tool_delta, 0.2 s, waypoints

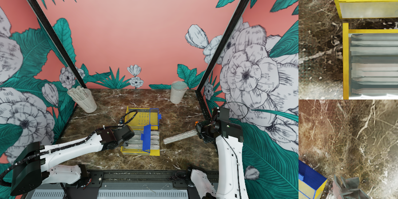R 280 598 259, -7 92 39, 31 39 -87, 11. L -164 716 259, 1 91 41, 100 0 -4, 4. Camera 799, 1 77 64, 100 -1 0

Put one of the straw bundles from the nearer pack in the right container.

R523444465514516481499 L500500500500500500497
